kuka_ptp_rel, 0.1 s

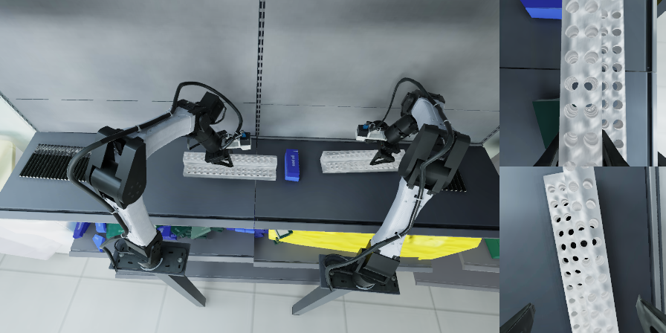R joints -17 128 110 -77 -18 -106, 409 -381 88, 1 33 -94, 100 -3 0, 91. L joints -22 99 75 -53 26 61, 303 106 125, 1 -48 -88, -100 -6 2, 32. Camera -187 13 855, 54 3 -84, 8 -100 2

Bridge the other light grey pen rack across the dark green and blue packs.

R: GRIP(91.8)
L: PTP_REL {A1 -2.16, A2 0.27, A3 0.25, A4 0.77, A5 -0.55, A6 -1.87}
L: GRIP(0.0)
